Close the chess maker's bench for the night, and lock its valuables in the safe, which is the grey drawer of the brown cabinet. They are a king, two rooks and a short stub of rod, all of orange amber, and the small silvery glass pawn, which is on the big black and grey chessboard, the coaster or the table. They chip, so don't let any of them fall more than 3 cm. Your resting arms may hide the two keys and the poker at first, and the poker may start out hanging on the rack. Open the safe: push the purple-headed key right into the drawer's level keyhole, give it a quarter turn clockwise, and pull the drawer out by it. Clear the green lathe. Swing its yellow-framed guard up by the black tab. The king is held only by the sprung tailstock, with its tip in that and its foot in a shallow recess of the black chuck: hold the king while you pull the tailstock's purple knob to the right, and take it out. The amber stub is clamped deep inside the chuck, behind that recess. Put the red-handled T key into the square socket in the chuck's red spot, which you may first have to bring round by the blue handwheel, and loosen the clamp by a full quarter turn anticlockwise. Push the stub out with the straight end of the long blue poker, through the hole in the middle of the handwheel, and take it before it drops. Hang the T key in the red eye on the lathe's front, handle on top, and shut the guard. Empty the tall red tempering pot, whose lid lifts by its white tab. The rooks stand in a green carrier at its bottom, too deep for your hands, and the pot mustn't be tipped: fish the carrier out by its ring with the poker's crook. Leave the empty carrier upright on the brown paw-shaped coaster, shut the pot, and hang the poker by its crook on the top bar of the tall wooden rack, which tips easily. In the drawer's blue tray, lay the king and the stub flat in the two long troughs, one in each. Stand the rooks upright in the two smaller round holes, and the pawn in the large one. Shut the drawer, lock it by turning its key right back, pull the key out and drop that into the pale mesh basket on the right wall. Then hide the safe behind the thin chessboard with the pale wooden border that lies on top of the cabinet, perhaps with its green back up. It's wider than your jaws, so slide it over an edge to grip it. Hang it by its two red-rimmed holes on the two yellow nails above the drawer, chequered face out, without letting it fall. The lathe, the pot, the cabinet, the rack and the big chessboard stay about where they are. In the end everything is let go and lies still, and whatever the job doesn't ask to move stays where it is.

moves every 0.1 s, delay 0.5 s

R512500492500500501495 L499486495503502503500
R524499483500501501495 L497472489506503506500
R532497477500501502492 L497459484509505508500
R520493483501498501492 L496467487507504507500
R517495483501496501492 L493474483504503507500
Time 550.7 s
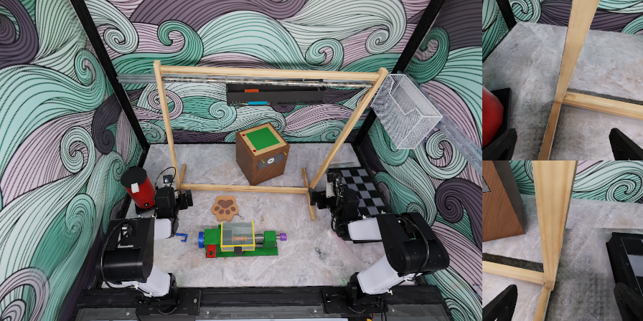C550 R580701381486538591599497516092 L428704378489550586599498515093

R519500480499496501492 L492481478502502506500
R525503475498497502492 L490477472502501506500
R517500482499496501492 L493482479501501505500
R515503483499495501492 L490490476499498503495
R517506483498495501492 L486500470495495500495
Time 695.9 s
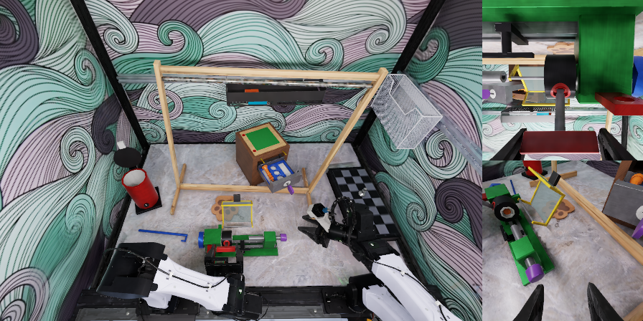C550 R548688335422544545550500587040 L484690316498536593400498498070

L501498498480500499500
L503500496477501501500
L504504495475502502500
L505506495474503502500
L506506494474503502500
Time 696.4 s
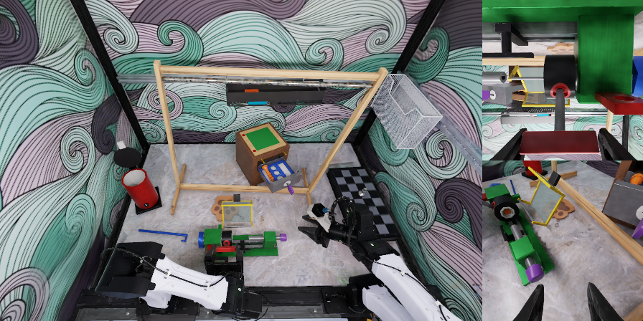C550 R548688335422544545550500587040 L483689316498538592400499498070

L506506493474504501500
L507505492481504500500
L507505492487504500500
L507504492492504500500
L507502495495502499500
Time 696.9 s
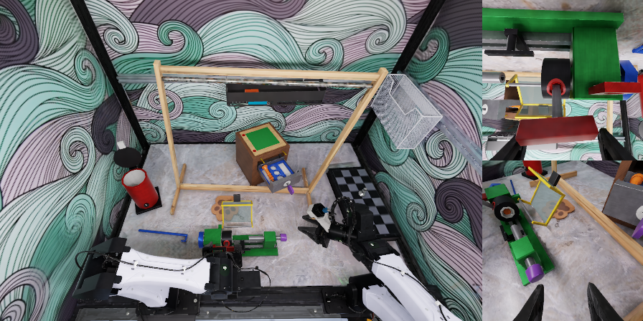C550 R548688335422544545550500587040 L482688317496563577400499495070

L506500497497501498460
L506500498498501498460
L506500498498500498460
L506500498499500498460
L505500498499500498460
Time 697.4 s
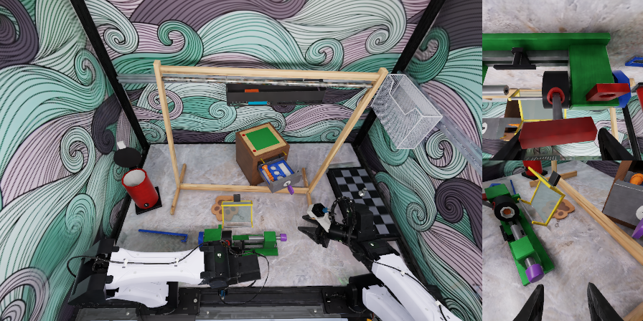C550 R548688335422544545550500587040 L482689316496574567400497498070

L505501499499493494490
L505501499500486490490
L504501500500481486490
L503502500501477483490
L503502500501475482490
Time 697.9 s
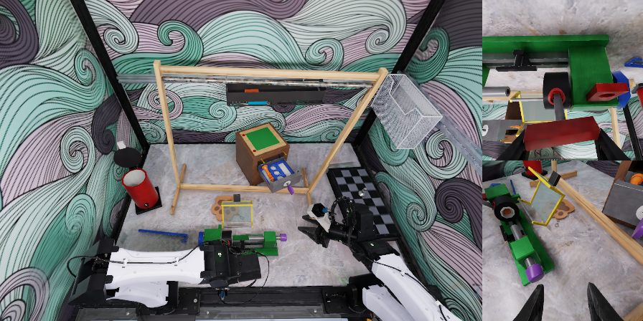C550 R548688335422544545550500587040 L483689316496575566400496498062

L503501500501474481490
L503501500501473481490
L503501501502473481490
L504500501502473481490
L504500501502473481490
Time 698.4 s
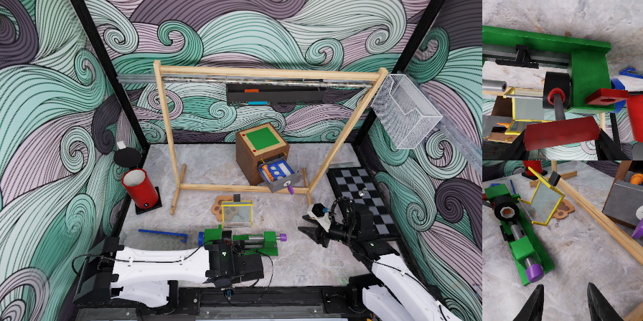C550 R548688335422544545550500587040 L483689316491576565402506480062

L504500502503472480490
L503500502503472481490
L503499503503472481490
L503499503504472481490
L503499503504473481490
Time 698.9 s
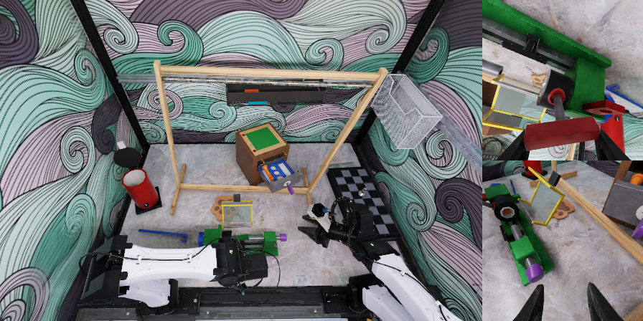C550 R548688335422544545550500587040 L482689315486577562413520455062

L504499504505473482490
L504498504504472482490
L504498505505472482490
L504498505505472482490
L503498505506472482490
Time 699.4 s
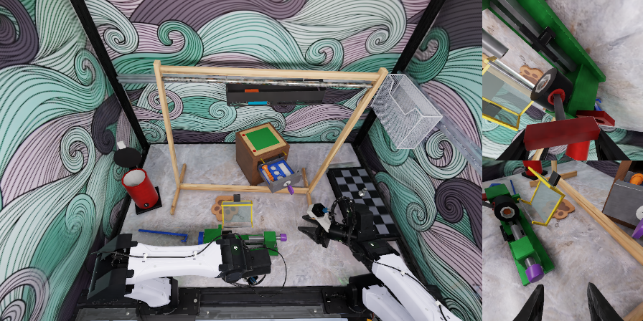C550 R548688335422544545550500587040 L482689315482580557435534432062

L503498506506472482490
L503497506506472483490
L503497506505472483490
L502497507506473484490
L502497507506473484490
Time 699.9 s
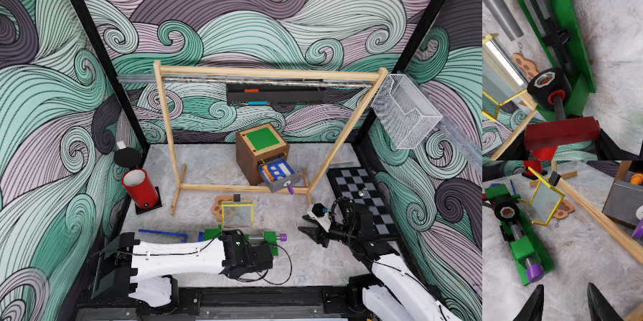C550 R548688335422544545550500587040 L483690315480584551469544416062

L501497507506473484490
L501496507506486492490
L501496507506499499490
L500496508506500500490
L500496508506500500490
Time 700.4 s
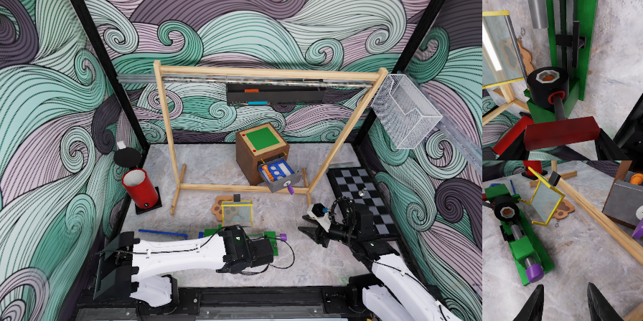C550 R548688335422544545550500587040 L483690314480587546501547412062

L500496508506499500490
L500496508506498499490
L500496508506498499490
L501496508506498499490
L501496507506498499490
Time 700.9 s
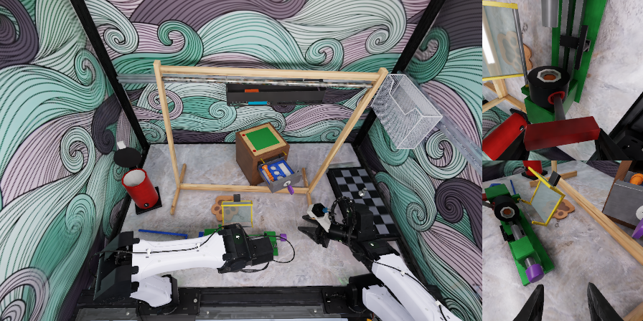C550 R548688335422544545550500587040 L483690314481588544509546412062

L501496507506498499490
L500496507505498499490
L500496507505498499490
L500496507505499500490
L500496506505499500490
L499496506505499500490
L499496506504499500490
L499496506504499500490
L499496506504499500490
L499496506504500500490
L499497506504500500490
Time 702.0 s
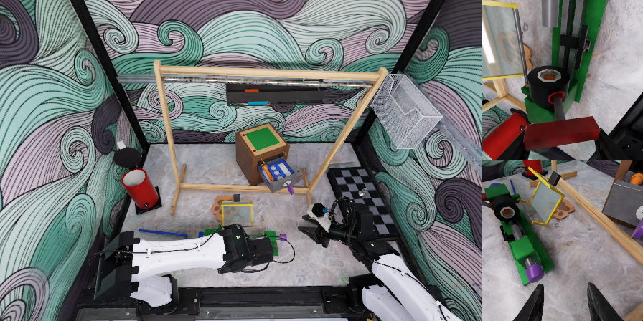C550 R548688335422544545550500587040 L483690314481587544510547412062

L499497506504500500490
L499497506504500500490
L499497506504500500490
L499497506504500500514
L499497506504500500513
L500497505503500500511
L498506490492502502500
L497510484488503502500
L497510483487503502500
L499512481486503502500
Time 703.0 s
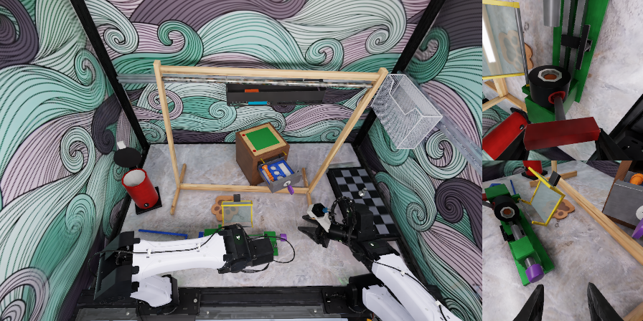C550 R548688335422544545550500587040 L483689316481585549512552415068

L502513480485502502500
L504513480485501502500
L504512481486501501500
L503513482487501501500
L501513482488501501500
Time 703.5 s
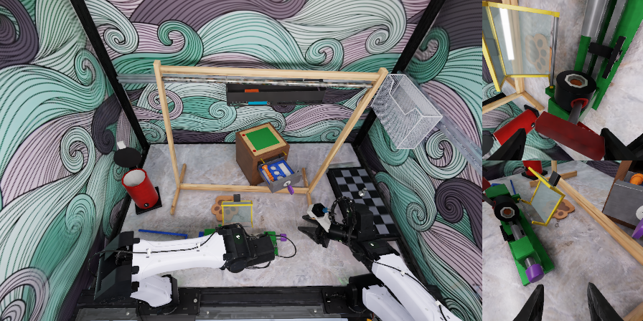C550 R548688335422544545550500587040 L484686320481580557513559421074

L501513483488501501500
L501513483488501502500
L501513483488501502500
L501512485489501501500
L501509487491501500500
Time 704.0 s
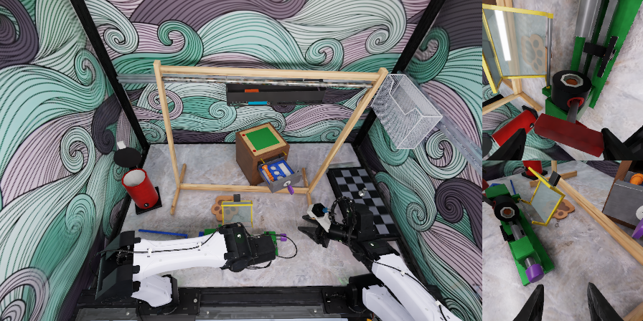C550 R548688335422544545550500587040 L485686319481582555512557419074

L501506491494500499500
L501504493496500500500
L500502496
L500501498
hold
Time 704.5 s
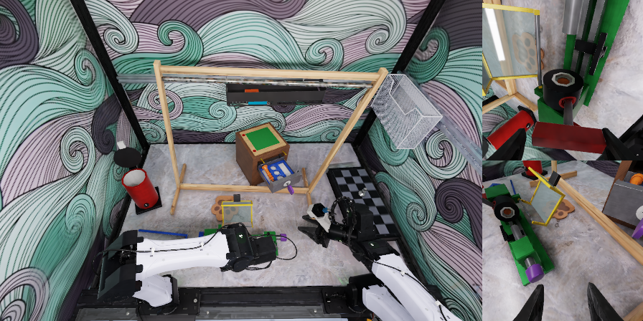C550 R548688335422544545550500587040 L484688317480584550511552416074

hold
hold
L501500502
L502500502
L502499502501500499460
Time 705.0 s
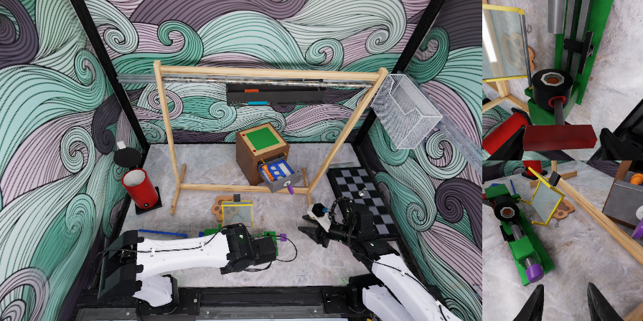C550 R548688335422544545550500587040 L485690315480587546511548413074

L502499502501500499460
L502498502501500499460
L502498502501500499460
L502498502501500499460
L502498502501496497490
L502499502502493495490
L503499502502490493490
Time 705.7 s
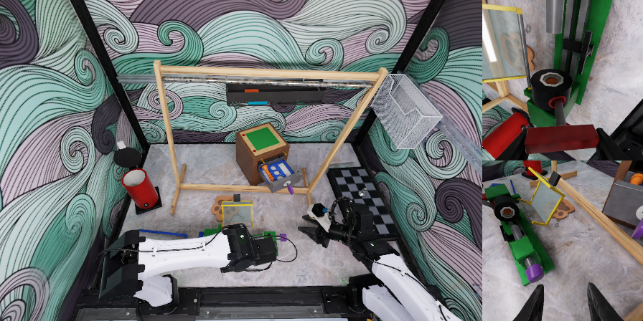C550 R548688335422544545550500587040 L485690315479587545511548413063

L503499502503488491490
L503499501503486490490
L503500501503484489490
L503500502503485489490
L503499502503486490490
L503499502503487490490
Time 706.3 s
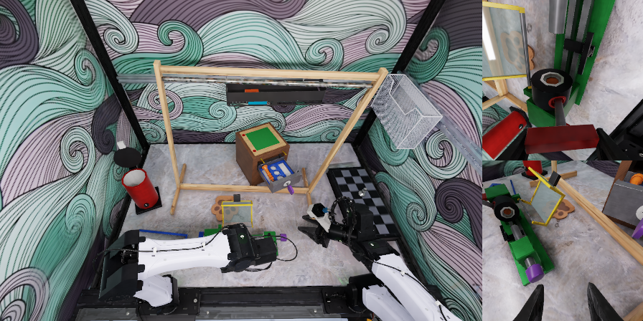C550 R548688335422544545550500587040 L485690315479587545514548414063

L503499502503488491490
L503499502502491492490
L503499502502494494490
L503499501501497496490
L503498501501500498490
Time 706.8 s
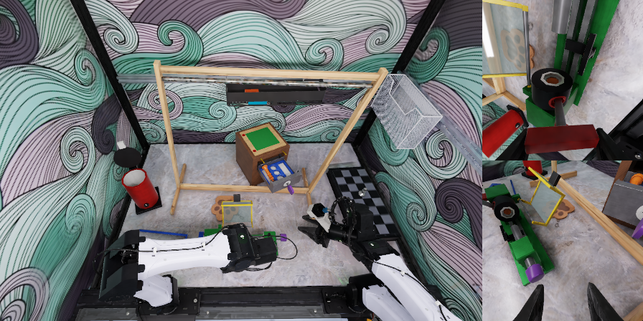C550 R548688335422544545550500587040 L485690315480587545517548414063

L503498501
L503498502
L503498502501499497490
L503498501501499497490
L503498502501498497490
L503498502501498497490
L503498501501498497490
L503498501501498497490
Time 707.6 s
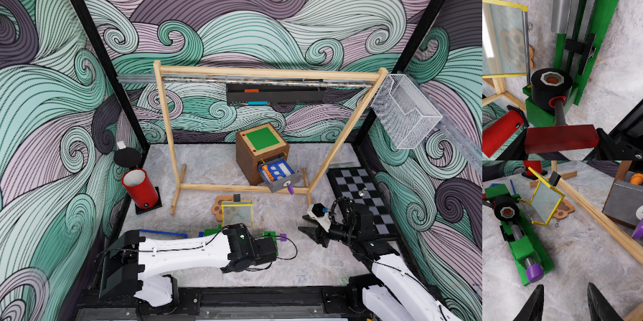C550 R548688335422544545550500587040 L485690315479587545517548414063

L503498501501499497490
L503498501501499497490
L503498501501499497490
L503499501501499497490
L502499501
L502493498
L502487495
L503479491
L504472488
L501467487500494496490
L497462490500491496490
L487475496498486496490
L472494495493483503490
L468504495489482505490
L472504493488482503490
L475502492487482500490
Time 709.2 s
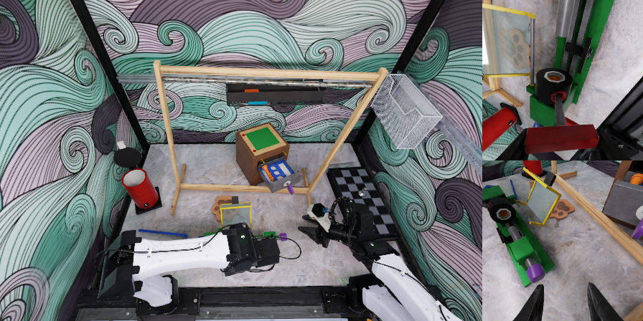C550 R548688335422544545550500587040 L490681312489589543531544416063

L477501491487483498490
L478502491487483498490
L479502490487483498490
L479503490486483498490
L480503489486484497490
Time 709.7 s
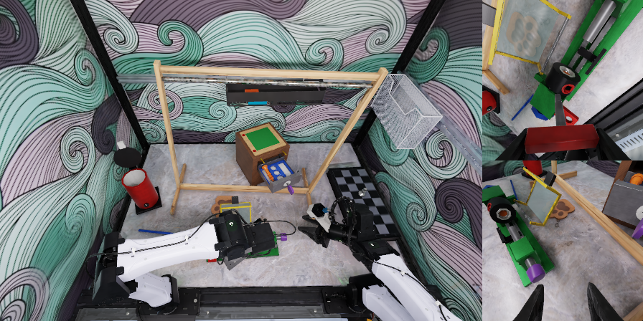C550 R548688335422544545550500587040 L485678313487593535556536426063

L480503489486484497490
L481503488486484497490
L481504488485484497490
L481505487485484496490
L482505486484485496490
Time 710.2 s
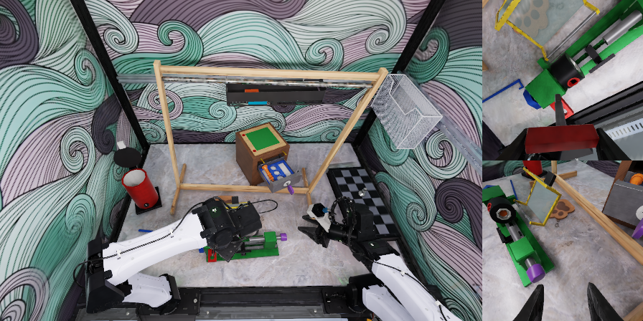C550 R548688335422544545550500587040 L479676314493597522583518447063

L482507485484485496490
L485513484484492501490
L489518483484498505490
L491521483484503507490
L491522485485504509490
